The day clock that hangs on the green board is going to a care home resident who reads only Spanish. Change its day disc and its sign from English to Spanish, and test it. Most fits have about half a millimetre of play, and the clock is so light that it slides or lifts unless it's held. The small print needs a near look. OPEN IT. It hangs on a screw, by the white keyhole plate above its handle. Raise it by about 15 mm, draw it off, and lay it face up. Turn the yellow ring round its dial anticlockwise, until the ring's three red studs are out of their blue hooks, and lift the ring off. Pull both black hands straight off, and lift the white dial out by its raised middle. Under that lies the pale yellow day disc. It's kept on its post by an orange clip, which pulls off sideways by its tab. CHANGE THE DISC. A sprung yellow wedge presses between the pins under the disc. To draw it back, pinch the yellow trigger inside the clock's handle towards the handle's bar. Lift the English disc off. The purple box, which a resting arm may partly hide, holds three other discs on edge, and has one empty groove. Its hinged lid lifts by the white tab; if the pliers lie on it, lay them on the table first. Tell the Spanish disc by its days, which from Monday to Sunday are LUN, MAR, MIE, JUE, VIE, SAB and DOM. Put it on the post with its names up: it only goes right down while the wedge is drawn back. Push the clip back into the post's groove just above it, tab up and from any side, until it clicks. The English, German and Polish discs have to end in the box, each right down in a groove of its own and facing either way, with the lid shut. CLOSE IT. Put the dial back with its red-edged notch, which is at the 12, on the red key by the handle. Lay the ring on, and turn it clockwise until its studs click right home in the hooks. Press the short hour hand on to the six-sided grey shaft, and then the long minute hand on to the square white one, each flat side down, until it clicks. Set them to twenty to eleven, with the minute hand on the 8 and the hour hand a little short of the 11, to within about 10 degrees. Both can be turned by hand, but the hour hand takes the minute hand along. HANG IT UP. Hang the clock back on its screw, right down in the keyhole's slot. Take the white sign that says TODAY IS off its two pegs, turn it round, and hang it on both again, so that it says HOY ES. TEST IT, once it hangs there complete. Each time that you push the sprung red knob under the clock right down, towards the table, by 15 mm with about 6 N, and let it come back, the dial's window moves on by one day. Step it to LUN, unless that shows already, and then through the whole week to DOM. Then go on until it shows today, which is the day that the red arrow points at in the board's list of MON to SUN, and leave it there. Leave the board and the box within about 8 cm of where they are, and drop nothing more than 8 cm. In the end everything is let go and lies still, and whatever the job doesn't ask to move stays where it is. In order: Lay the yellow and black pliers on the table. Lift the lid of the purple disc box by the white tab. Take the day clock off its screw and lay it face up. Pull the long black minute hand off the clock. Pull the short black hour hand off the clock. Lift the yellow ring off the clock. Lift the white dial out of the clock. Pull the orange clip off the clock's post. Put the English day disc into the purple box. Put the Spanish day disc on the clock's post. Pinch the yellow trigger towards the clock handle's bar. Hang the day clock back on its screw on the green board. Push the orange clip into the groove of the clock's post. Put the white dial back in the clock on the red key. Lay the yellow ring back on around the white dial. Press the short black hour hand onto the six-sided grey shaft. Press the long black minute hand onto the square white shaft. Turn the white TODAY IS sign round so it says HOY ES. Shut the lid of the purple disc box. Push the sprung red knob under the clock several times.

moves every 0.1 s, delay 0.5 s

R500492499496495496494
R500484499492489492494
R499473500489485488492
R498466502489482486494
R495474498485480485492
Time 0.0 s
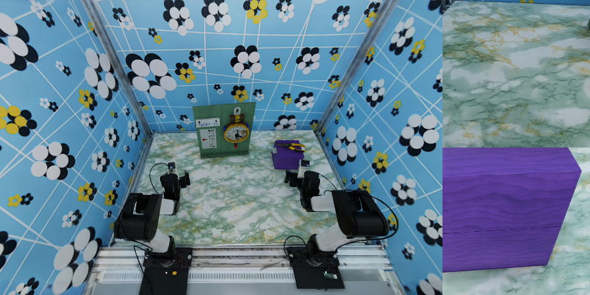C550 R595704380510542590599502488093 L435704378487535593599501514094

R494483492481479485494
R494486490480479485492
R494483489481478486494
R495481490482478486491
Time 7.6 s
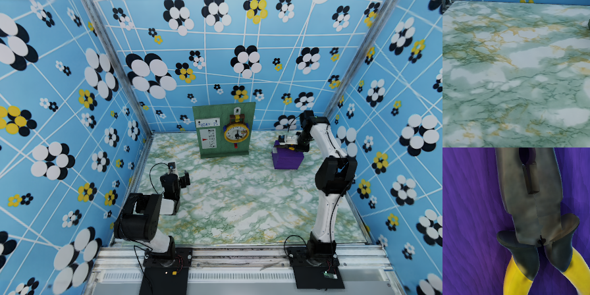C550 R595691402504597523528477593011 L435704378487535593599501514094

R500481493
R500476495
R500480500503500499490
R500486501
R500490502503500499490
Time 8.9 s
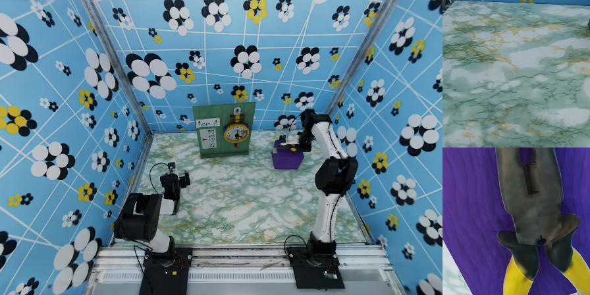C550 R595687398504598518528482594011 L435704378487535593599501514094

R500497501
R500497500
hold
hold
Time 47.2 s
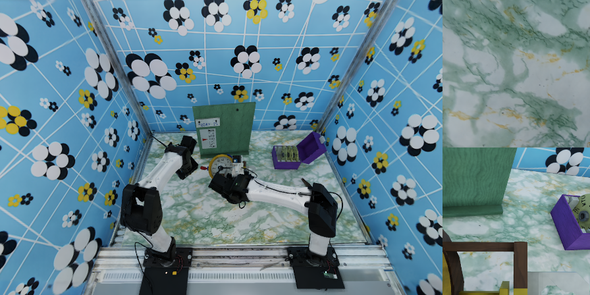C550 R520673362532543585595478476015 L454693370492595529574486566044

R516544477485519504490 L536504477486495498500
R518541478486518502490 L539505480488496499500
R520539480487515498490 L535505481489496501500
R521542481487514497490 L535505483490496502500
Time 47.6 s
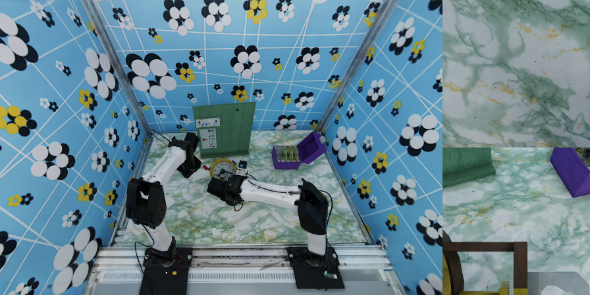C550 R522683358535557575592492462015 L459692369497598520570488571038

R522544481487513496490 L534505484491496502500
R523542483487512495490 L532505484491496503500
R521543486489510493490 L535505484492497503500
R523543488491508490490 L532505485492496503500
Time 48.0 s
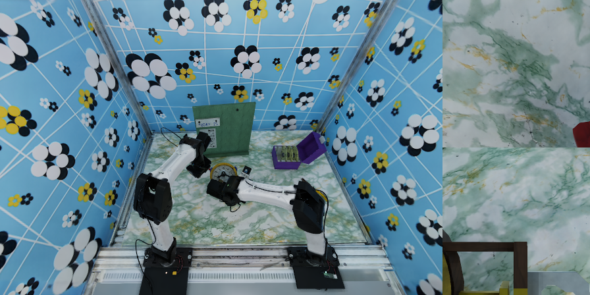C550 R520693353533572561584507447015 L473692367502599514568488572037

R525543489492506488490 L528506485492496504500
R526535490492504486490 L515506485491496504500
R526524492493503486490 L510506485491496505500
R526517493494502485490 L507505484491497505500
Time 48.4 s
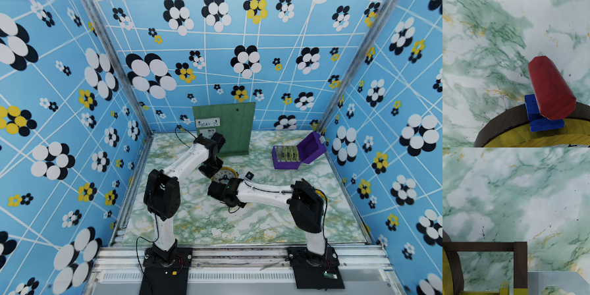C550 R521700350530579553578512439015 L485693367503599513568488573037

R528515493494502484490 L508505485492498505500
R530515492493502483490 L508505483492499505500
R531515492493502483490 L504506484492498506500
R529513492494502483490 L501506485492498506500
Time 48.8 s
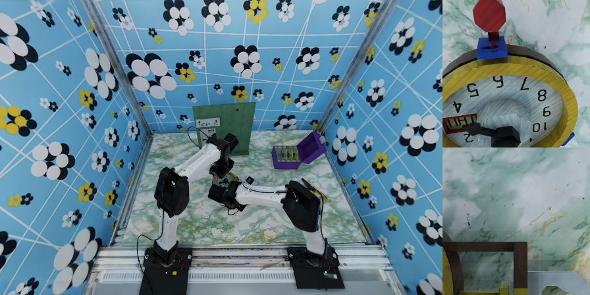C550 R520709349528582549574514434015 L498693366505599513567487573037

R526507492495501486490 L500506486492498506500
R520500492496500489490 L499506486492498506500
R516496494498500492490 L499505486492499506500
R512496496498500493490 L497506485492499506500
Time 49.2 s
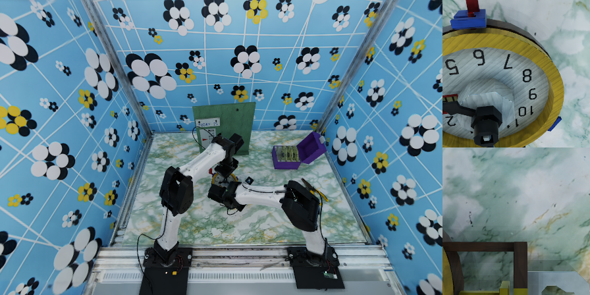C550 R519710349528583549574515434015 L503693366505599513566487574037

R509496498499500495490 L494506485492499506500
R505497500500500497490 L492506485492499506500
R502497501 L491505485493499506500
R500498502 L492505486493499506500
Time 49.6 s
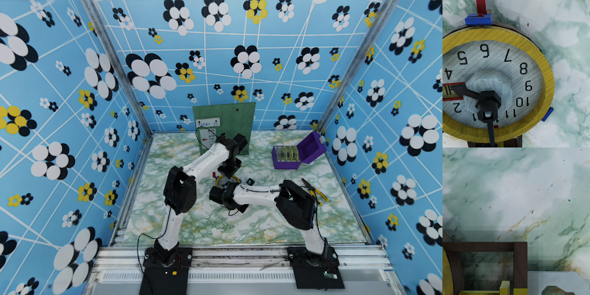C550 R524714348536582545574504432015 L507693366505599512566487574037

R499498502 L492505487493499505500
R499499501 L493504490495500504500
R498499501 L494502492496500503500
R498499501 L496500495
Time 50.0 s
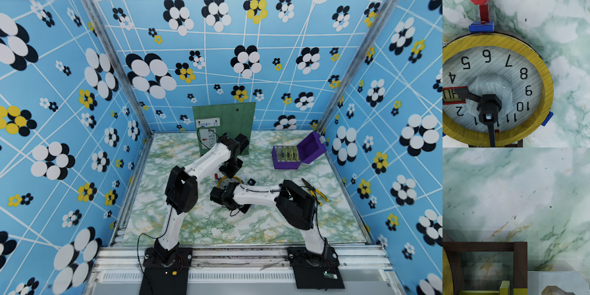C550 R526713347540581543574500432015 L508693366505599512566488574037

R498499501 L498500497
R498499501
R498499501
R498499501
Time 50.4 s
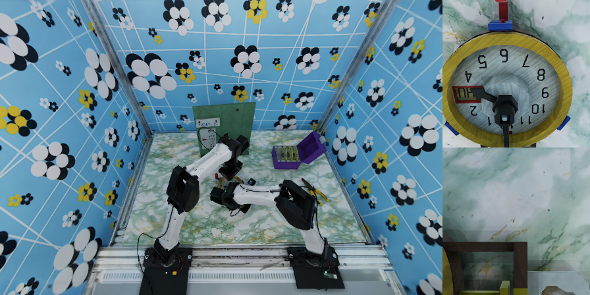C550 R527713347541580544574499432015 L507695364501600507565493575037

R498499501
R498499501
R498500501
R498499500
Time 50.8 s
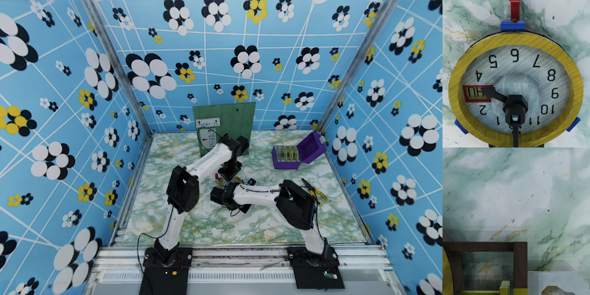C550 R527713347541580544574499432015 L506695362499600505566496575037

R498499500
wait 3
R499502500
R499505500
R500507500
R500510500
R501512499
R503514498
R504516497
R506518497498500497490
R507517496498500496490
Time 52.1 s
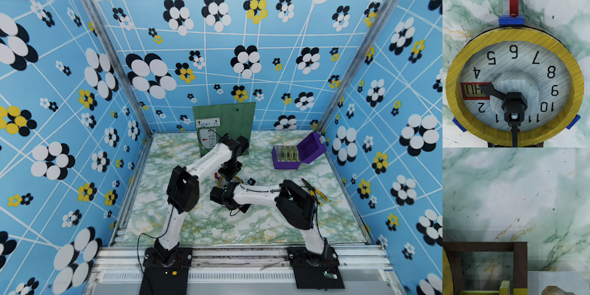C550 R526713347539581544574501432015 L506695362500600505566496575037

R507515496498499496490
R507513496498499497490
R507512496498499497490
R506511496498499497490
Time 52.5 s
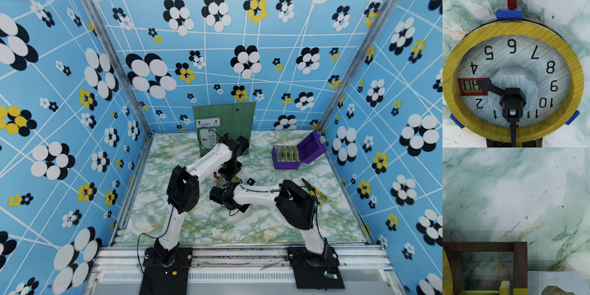C550 R525714348538581545574504432015 L506695362500600505566496575037

R506509496498500497490
R505508497498500497490
R505508497498500497490
R500500500500500500490
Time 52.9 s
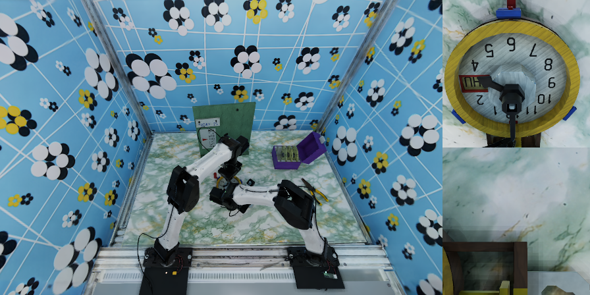C550 R525715348538581545574503432015 L506695363500600505566496575037

hold
hold
hold
R499501500 L499506500
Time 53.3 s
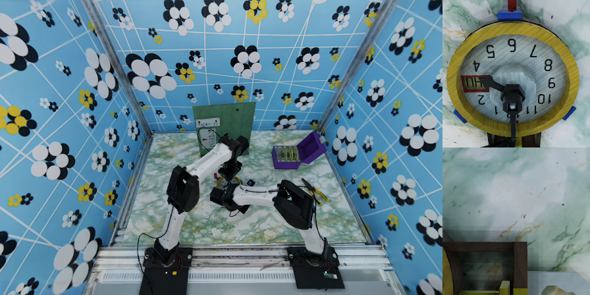C550 R525716348538581545574503432015 L506695363500600505566496575037

R499501500499500500490 L499511500
L498515499
L497516498
L497513498
R499501500 L498511499
R499502500499500500490 L497512498
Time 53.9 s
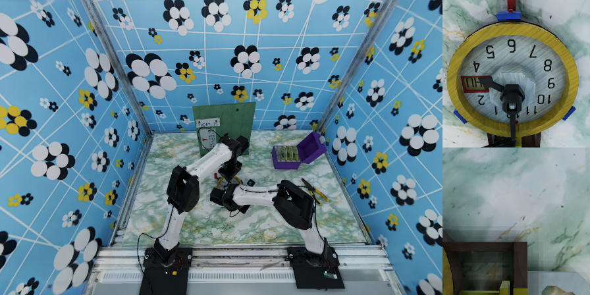C550 R526716348539580546574503433015 L506695363500600506566495575037

R499502500 L496512498
R498502500498500499490 L496509498
R499502500 L497505498
R499502500 L497502499
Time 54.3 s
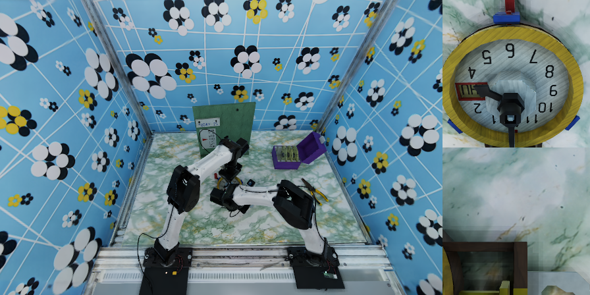C550 R526716348539580546574502433015 L506699363500600506566496575037

R500502499 L496502498
R500502499 L496502497
R500502498 L495502497
R500502498 L496501497
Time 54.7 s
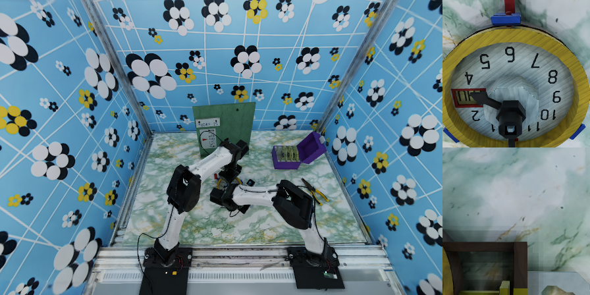C550 R526716348540580545574501433015 L507702363500600506566496575037

R500502498 L497499498
R500502498 L499497500
R500502498 L499497500
R500502499 L499497500
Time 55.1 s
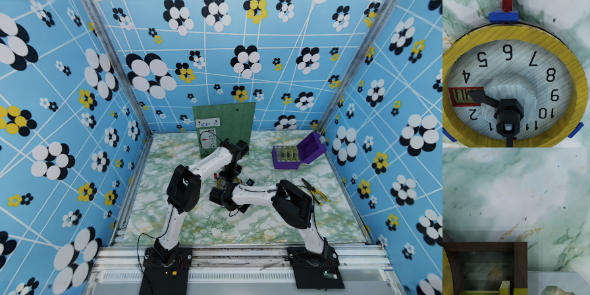C550 R525716348540580545574501433015 L507702363500600506566495575037

R500502499 L499497500
R500502498 L500496500
R500502498 L500496500
R500502498 L500497500
R500502498 L500497500
R500502499 L500498500
R500502499
R500502499
R500502498
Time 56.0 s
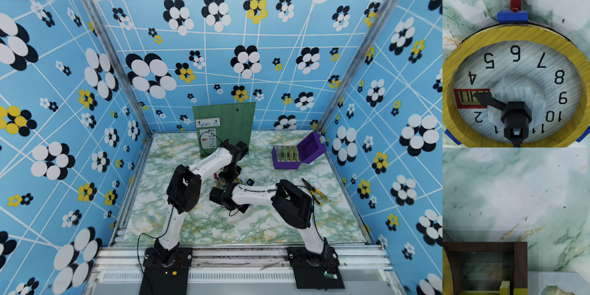C550 R525716348540580545574501433015 L506703362499600505566497575037

R500502498 L499505501
R500502498 L498509502
R500502498 L498512502
R500502498 L498512504
R500502498 L499508505
R500502499 L500508505
R500502498 L500509504
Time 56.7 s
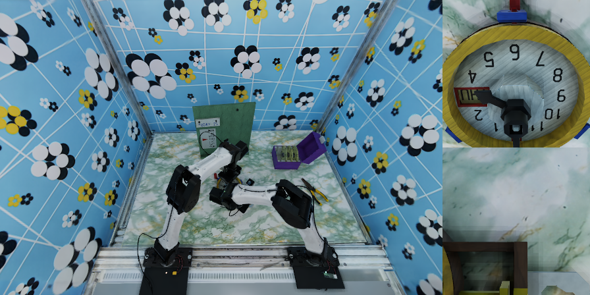C550 R525716348540580545574501433015 L506703362500600505566496575037

R500502498 L500511503
R500501499 L500510503
R500502498 L500507504
R500502498 L500505504
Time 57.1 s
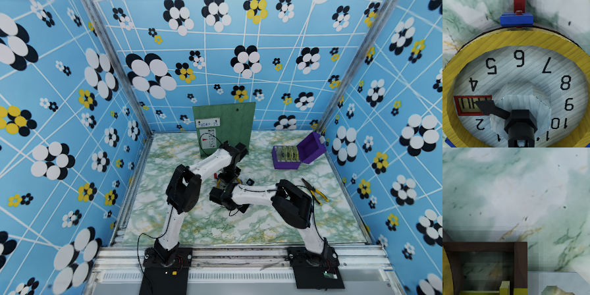C550 R525716348540580545574501433015 L505705362499600505566497575037

R500501498 L500505503
R500502498 L499504503
R500502499 L499504502
R500502499 L499504502
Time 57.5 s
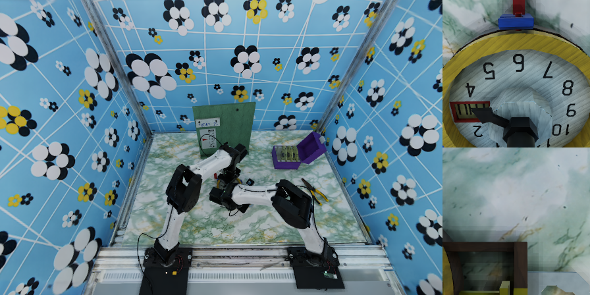C550 R525716348540580545574501433015 L505707362500600505566497575037

R500501498 L499504501
R500502498 L500504500
R500501498 L500504500
R500502499 L500504500
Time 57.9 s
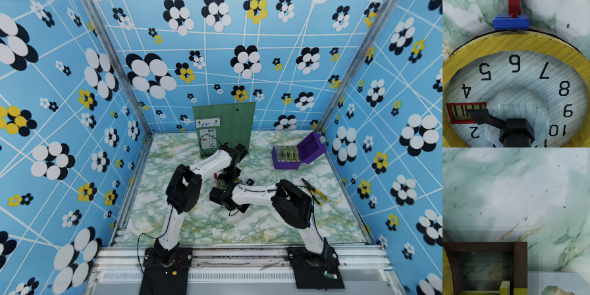C550 R525716348540580545574501433015 L505708363500600506566496575037

R500502498 L500503500
R500501498 L500503499
R500502498 L500503499
R500502499 L500503500
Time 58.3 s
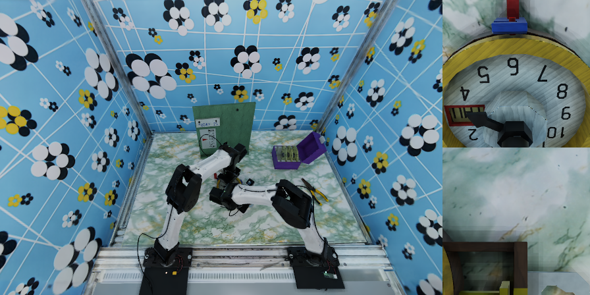C550 R525716348540580544574501433015 L505708363500600506566495575037

R500501498 L500503499
R500501498
R500502498
R500501499
R500501499
R500501499 L500499500501499500464
R500501499 L500499500500499500464
L500499500500499500485
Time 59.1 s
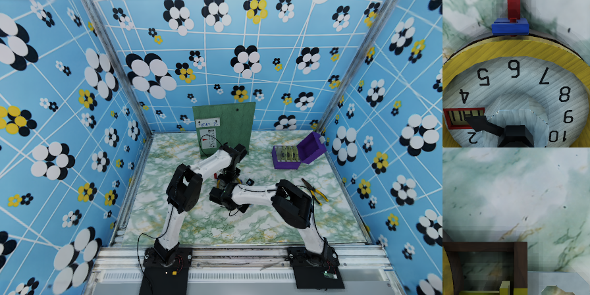C550 R525716348540580544574501433015 L505709363500600505566496575037

R501501499 L499499499500499500486
R501501499 L499499499500500500486
R500501499
R501501499
R501501499
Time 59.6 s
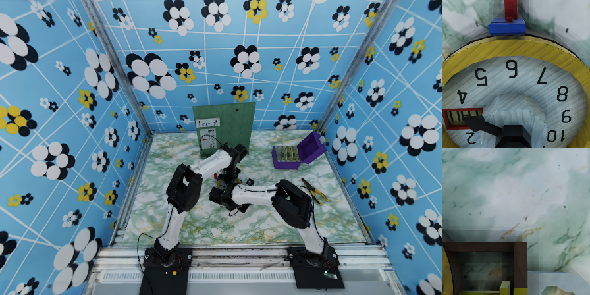C550 R525716348540580545574501433015 L505709363500600506566496575016

R501501499
R500501498
R501501499
R501501499
R501501499
R501501499 L499495499
R501501498 L499489500
R501501498 L499484500500499500490
R501501499 L499480500
R501501498 L499480500
R501501498 L499482500
R501501498 L499486500
R501501498 L500487500
R501501499 L500488501
R501501498 L500489501
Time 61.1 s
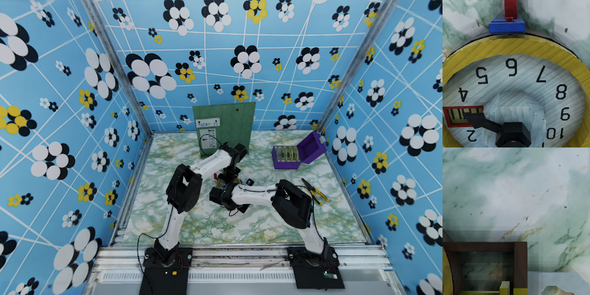C550 R525716348540580545574501433015 L505708363500600506566496575016

R501501498 L502492503
R501501498 L502495504
R501501498 L503496504
R501501498 L503497504
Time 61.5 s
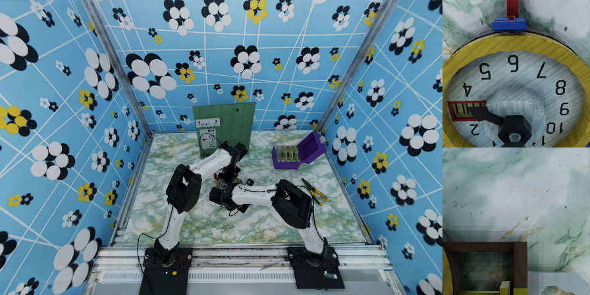C550 R525716348540580545574501433015 L505706363499600505566497575016

R501501498 L503499504
R501501498 L502500503
R501501498 L502500503
R501501499 L502500502
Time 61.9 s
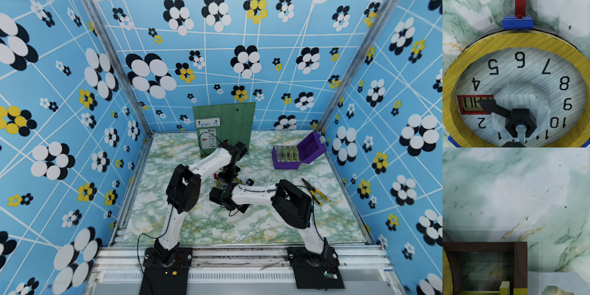C550 R525716348540580545574501433015 L504704362498600504565498576016

R501501498 L501501502
R501501498
R501501498
R501501498
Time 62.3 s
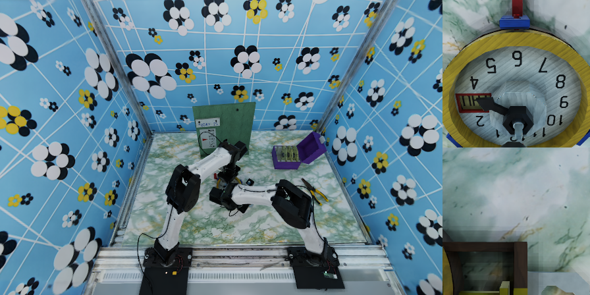C550 R525716348540580545574501433015 L505704363499600505565497576016

R501501498
R501501498
R501501498 L487500507499492500490
R501501498 L474500515499485500490
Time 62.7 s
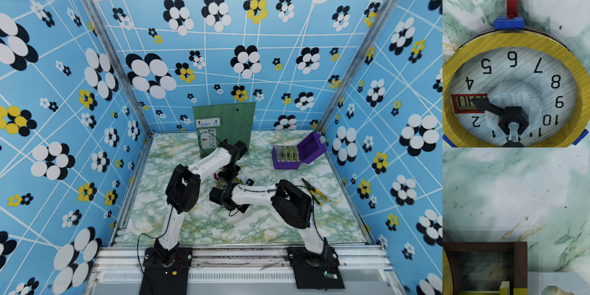C550 R525716348540580545574501433015 L505704363500600506565496576016

R501501498 L475500515499485500490
R501501498 L472500516499483500490
R501501498 L471500515499482500490
R501501498 L478501510499486500490
R501501498 L474500513499484500490
R501501499 L471500516499481500490
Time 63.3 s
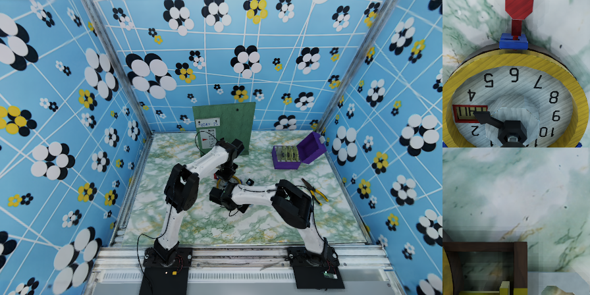C550 R525716348540580545574501433015 L501703367500600506558495581016

R501501498 L477500512499485500490
R501501498 L474500515499483500490
R501501499 L473501516498482500490
R501501498 L479502512498485500490
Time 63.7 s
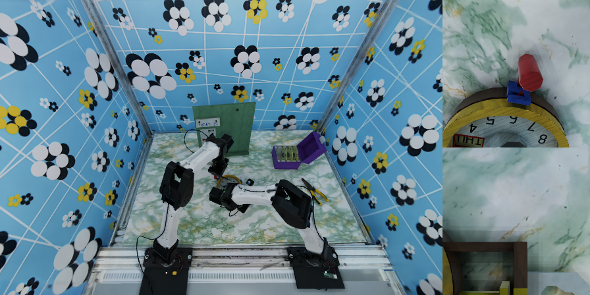C550 R525716348540580545574501433015 L493703372499600506545495589016

R501501498 L475511513496484501490
R501501499 L473522512495484501490
R501502498 L479524509494487501490
R501501498 L479533510494489501490
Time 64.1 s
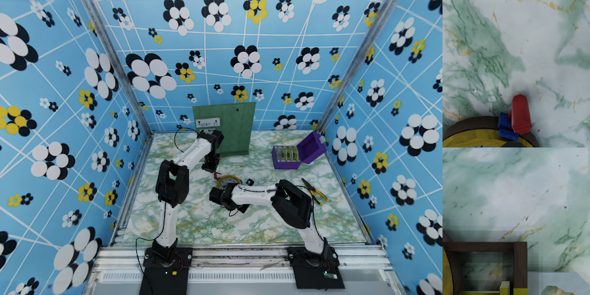C550 R525716348540580545574501433015 L483702378498600507528494596016

R501501498 L485537510495491501490
R501501498 L488538510496493500490
R501501499 L489537507496494500490
R501501498 L492532503496496500490
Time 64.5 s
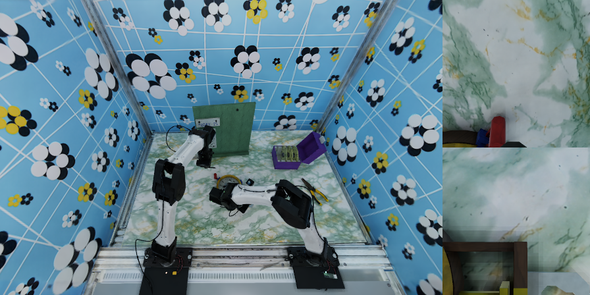C550 R525716348540580545574501433015 L474701385498600509510491599016

R501501498 L495532499495497501490
R501501498 L498533497495498501490
R501501498 L498533495494499501490
R501501499 L498532494494499501490
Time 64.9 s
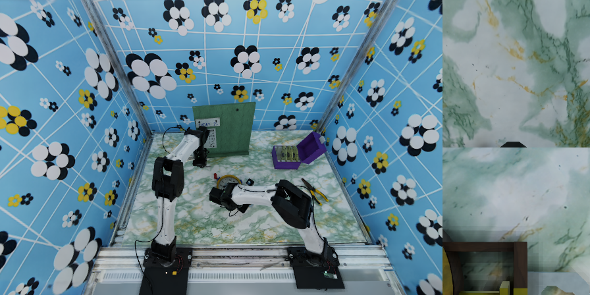C550 R525716348540580545574501433015 L469706388497600508501492600016

R501501498 L498530494494499501490
R501501498 L499530494495499501490
R501501498 L499530493494500501490
R501501498 L499531493494500501490
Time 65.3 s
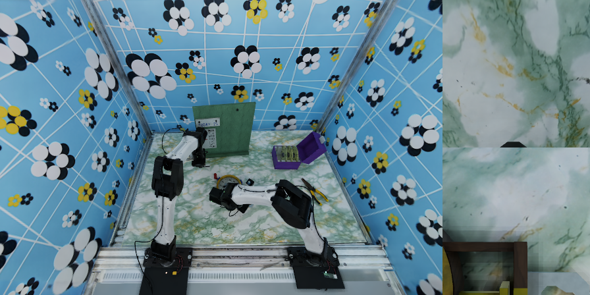C550 R525716348540580545574501433015 L466709391497600509497491600016

R501502498 L499527493494500501490
R501501498 L499525492494500501490
R501501498 L499522492494500501490
R501501498 L499522491494500501490
